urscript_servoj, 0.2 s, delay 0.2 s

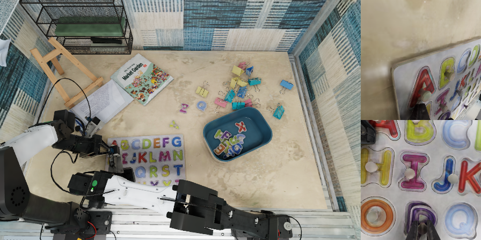R joints 79 141 121 -65 25 67, 161 168 25, 41 0 -91, 18 -98 8, 8. L joints 10 97 47 -45 39 9, 249 244 18, 3 -63 -77, 6 -77 63, 0. Camera 47 -41 791, 40 2 -92, 2 -100 -1
servoj([1.3773, 2.4559, 2.1034, -1.1321, 0.4306, 1.1696]) # right
rq_move(232) # right
servoj([0.1829, 1.6890, 0.8131, -0.7905, 0.6723, 0.1538]) # left
rq_move(255) # left

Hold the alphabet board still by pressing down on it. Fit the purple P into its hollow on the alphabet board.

servoj([1.3760, 2.4335, 2.0859, -1.1133, 0.4195, 1.1620]) # right
rq_move(253) # right
servoj([0.1833, 1.7005, 0.7906, -0.7675, 0.6157, 0.1479]) # left
